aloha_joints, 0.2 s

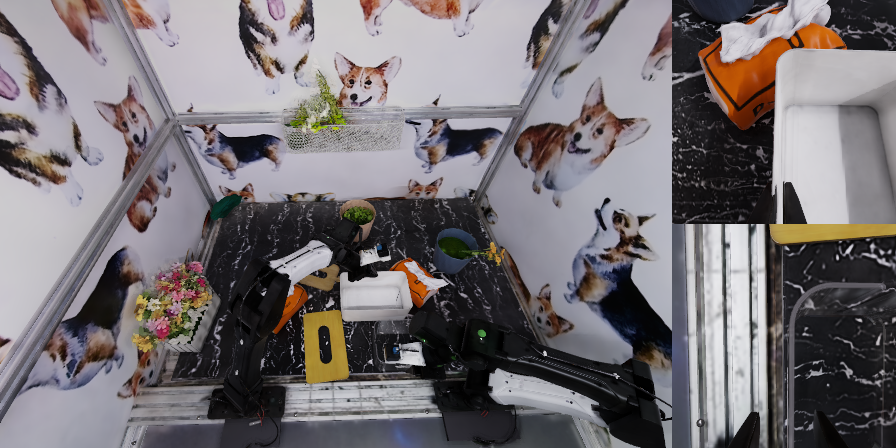R joints 62 48 36 -56 -9 -25, 64 -127 104, 3 40 -92, 100 -1 3, 33. L joints -37 117 87 -31 36 43, 330 -63 107, -3 -70 -71, -100 0 4, 7. Camera -122 60 896, 64 -1 -77, -3 -100 -1
[-0.639, 2.040, 1.524, -0.543, 0.631, 0.751, 0.08, 1.077, 0.834, 0.632, -0.984, -0.156, -0.443, 0.35]

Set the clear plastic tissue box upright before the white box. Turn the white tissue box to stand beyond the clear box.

[-0.663, 2.052, 1.484, -0.473, 0.619, 0.719, 0.00, 1.016, 0.856, 0.800, -1.146, -0.144, -0.499, 0.50]
